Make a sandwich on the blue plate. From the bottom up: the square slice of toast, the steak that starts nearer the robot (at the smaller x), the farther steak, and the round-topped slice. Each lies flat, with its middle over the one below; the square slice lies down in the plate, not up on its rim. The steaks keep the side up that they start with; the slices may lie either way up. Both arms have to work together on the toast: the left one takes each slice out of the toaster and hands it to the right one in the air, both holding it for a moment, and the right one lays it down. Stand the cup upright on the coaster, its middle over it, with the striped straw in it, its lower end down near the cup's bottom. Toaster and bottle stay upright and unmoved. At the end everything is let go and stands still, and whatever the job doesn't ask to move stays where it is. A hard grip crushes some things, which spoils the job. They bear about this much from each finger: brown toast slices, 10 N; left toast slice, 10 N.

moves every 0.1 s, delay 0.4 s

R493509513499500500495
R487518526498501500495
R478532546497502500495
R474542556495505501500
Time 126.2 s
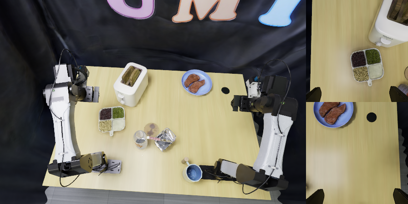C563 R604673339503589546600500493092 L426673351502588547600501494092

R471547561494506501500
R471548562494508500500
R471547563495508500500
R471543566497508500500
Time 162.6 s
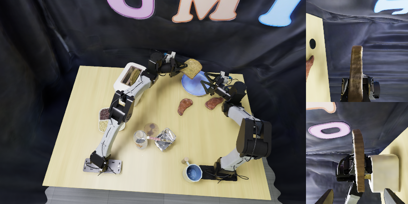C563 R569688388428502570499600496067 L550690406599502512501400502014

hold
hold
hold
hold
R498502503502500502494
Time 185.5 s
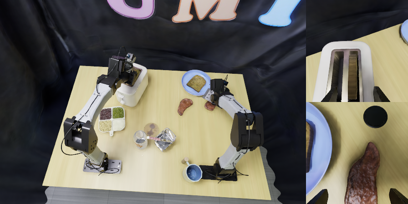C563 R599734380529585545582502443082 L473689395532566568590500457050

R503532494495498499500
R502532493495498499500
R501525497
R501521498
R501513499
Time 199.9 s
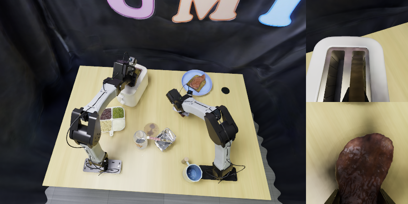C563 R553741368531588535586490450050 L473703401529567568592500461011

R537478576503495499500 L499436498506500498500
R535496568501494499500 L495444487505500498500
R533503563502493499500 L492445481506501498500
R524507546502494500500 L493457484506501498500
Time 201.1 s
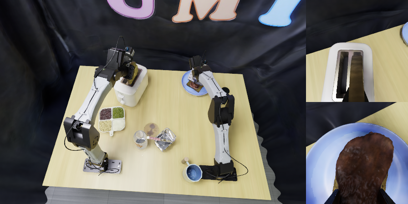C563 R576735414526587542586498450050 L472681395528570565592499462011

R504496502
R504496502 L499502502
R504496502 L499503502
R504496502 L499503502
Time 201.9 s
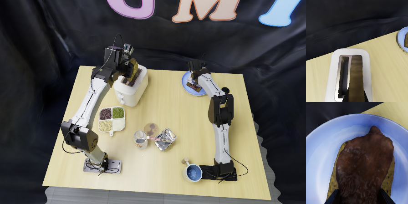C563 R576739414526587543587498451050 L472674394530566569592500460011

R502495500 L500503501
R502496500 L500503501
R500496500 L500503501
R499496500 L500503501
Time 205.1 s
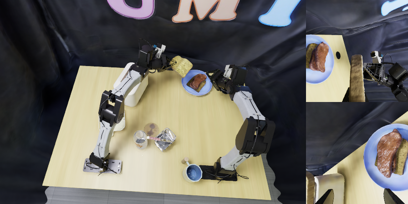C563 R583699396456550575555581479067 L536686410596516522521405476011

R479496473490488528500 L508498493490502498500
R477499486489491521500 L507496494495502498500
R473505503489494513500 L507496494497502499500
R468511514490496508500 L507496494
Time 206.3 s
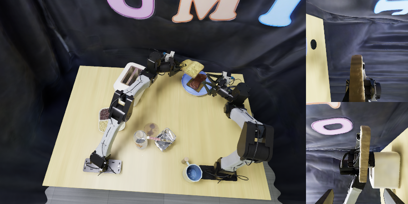C563 R570685384427501568500600499067 L549690408599501512501400502011

R499501501
hold
hold
hold
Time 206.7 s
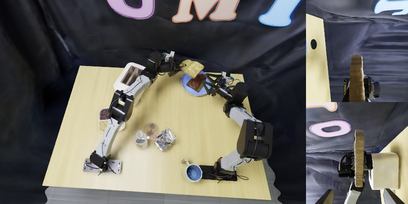C563 R570688386427502569499600496067 L549690408599502512501400503011

R498500506501500501494
R496500511503500502494
R494502515502500503488
R494504516501500504488
R490503517500500503488
R486502517499501502488
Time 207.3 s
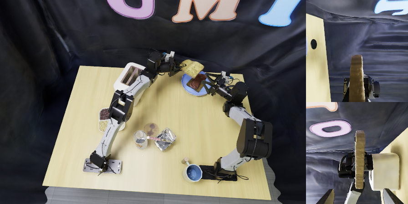C563 R570687388427500568499600499062 L549690408599502512501400503011

R483501517499501501488
R483500517499501501488
R491502512498502501490
R498504507498502500494
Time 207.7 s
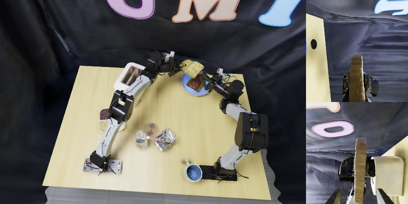C563 R567688393427497568496600501046 L549690408599502512501400503011

R502503503
R502503502
R502503501
R502503501
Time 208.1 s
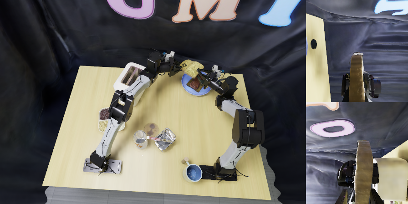C563 R561687397426496567496600502030 L549690408599502512501400503011

R501503501
R501502500
R501502500
hold
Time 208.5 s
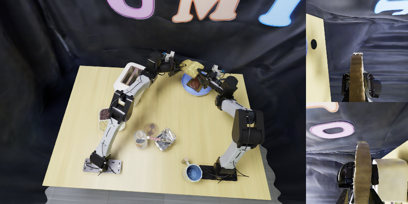C563 R562688398427496568495600501029 L549690408599502512501400502011

hold
R501501500500500500495
R500501500500500500495
R500501500500500500495
R500500500500500500495
R500500500500500500495
R500500500500500500495
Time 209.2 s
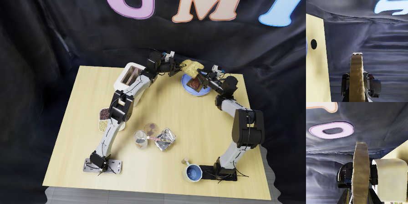C563 R562688398427497568496600500026 L549690408599502512501400502011

R500500500500500500495
R500500500500500500495
R500500500500500500495
R500500500500500500495
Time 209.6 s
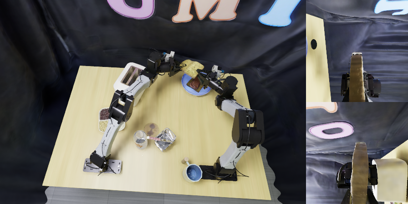C563 R562688398427497568496600500019 L549690408599502512501400502011

R500500500500500500495
hold
hold
hold
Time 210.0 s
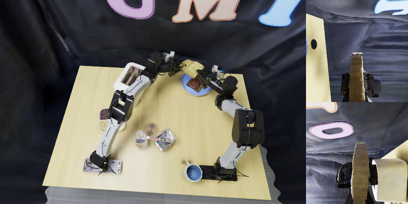C563 R562688398427497568496600500012 L549690408599502512501400503011

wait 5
L500499500500500500540
L500500500500500500540
L484499498500500500520
L468499495
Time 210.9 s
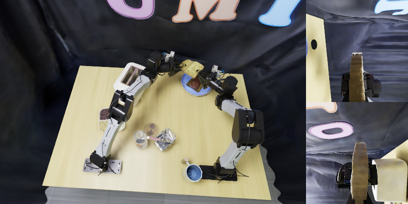C563 R562688398427497568496600500010 L549690408599502512502400502011

R509501492 L459493491
R519500485 L452484492503501499500
R530508489499500498500 L459485480505502502500
R534514493497498497500 L470487465507505504500
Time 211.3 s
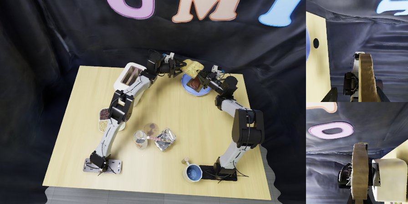C563 R561689398427497568496600500009 L547693407599503512503400504050

R533524509495496493500 L482484449513510510500
R533535524493494490500 L490483440518513516500
R531543535494493488500 L495481440526516518500
R528543536497493486500 L501479442532519518500
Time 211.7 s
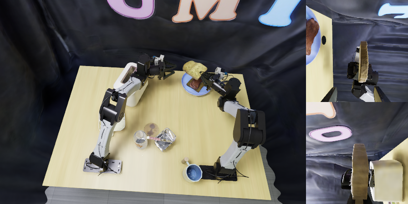C563 R568691397429499570496600498009 L532695404599506513505400507050

R519539527502493488500 L506483442535521520500
R513535519506494491500 L508483445538522521500
R506534508505495495500 L508479449540522521500
R502535501503496498500 L508476452541522521500
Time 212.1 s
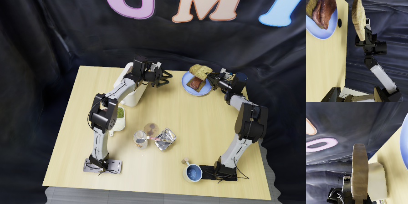C563 R581706406428515568503598481009 L526695385596527502527404507050

R500521498503496499500 L507479454539521522500
R500510496501497500500 L507484454536520523500
R500503496 L506488455533519524500
R500502496 L505489456531518525500
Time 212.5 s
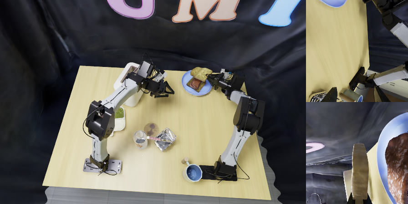C563 R585719413428522566513597482009 L526696362584553487550416481050

R500501496 L504489457530517525500
R500501496 L504488458529516525500
R500502496 L504488460528515524500
R500502497 L505488463527514524500
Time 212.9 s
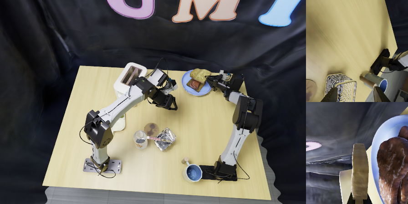C563 R585723413428522566514598483009 L527695341562577486561441447050

R500502498 L506492475524511520500
R500503498 L508499486520508516500
R500503499 L506504501514503510500
R500503499 L506503507509500505500
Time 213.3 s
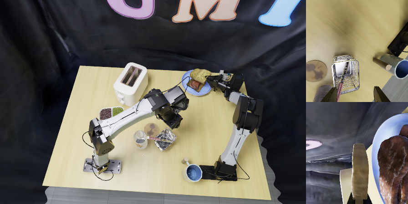C563 R585723412427521565514598484009 L527693320535594494559474423050

R500502499 L505499509506498502500
L506499507504498501500
L507500505
L507501503
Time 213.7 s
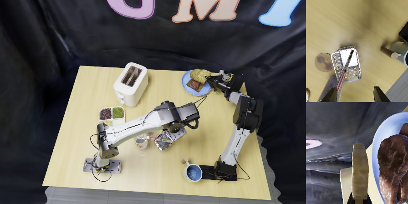C563 R585723412426521564513598484009 L527692312520598507552496414050

L505501502
L503500501
hold
hold
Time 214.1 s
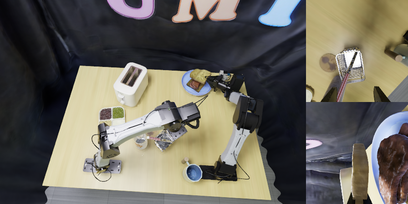C563 R585723412426521564513598484009 L528692314519598511553500415050

hold
hold
hold
R501509501 L504503491501495499500
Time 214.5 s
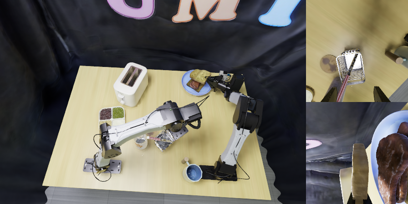C563 R585723412426521564513598483009 L529692315519597512553500415050

R502519500 L507505483502490498500
R502525500 L513510470504482497500
R501526499 L514514462505475497500
R500515499 L515515456506468496500
R499505500 L516517457507464495500
L518524459507461495500
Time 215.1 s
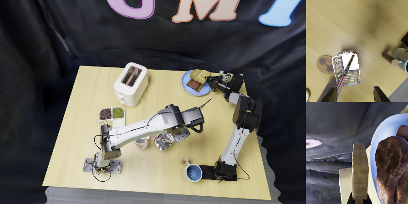C563 R586726412426520564514598485009 L531692310520597515556501417050

L520524461508460494500
L519522465509461492500
L519520469509463491500
L514522479507470492500
